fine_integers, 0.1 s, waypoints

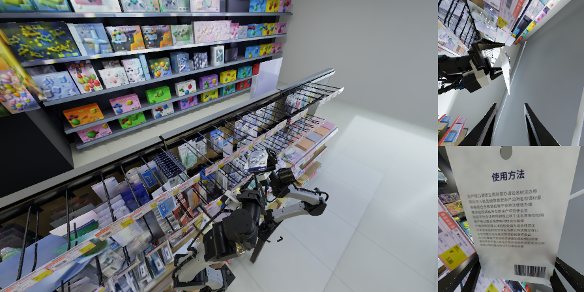R 136 -128 620, 47 28 83, -64 -54 55, 90. L 34 5 638, 50 -86 13, 34 33 88, 45. Camera -133 322 1082, 58 -51 -64, -66 -75 0
13583,-12807,62010,3983,6025,21664,8980,3440,548,63817,12624,6977,364,4513

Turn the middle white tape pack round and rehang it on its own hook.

12121,-11528,64605,1732,7755,21135,4900,3356,551,63820,12658,7044,337,4505
